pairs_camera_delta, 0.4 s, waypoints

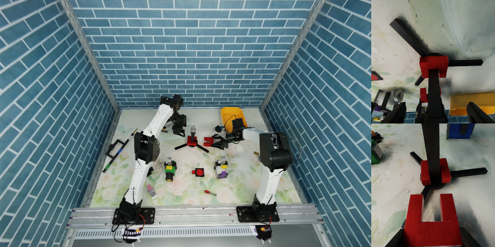R 174 115 966, -85 25 46, 16 -71 69, 62. L -10 42 932, 38 60 70, 10 -78 61, 75. Camera 877, 1 -64 -77

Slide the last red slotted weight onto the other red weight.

R: position x=-16 y=-26 z=-18 rotation rx=+3.6 ry=-6.0 rz=+0.5 grip=-41 | L: position x=-3 y=+4 z=+6 rotation rx=-0.8 ry=+0.0 rz=+0.0 grip=+1
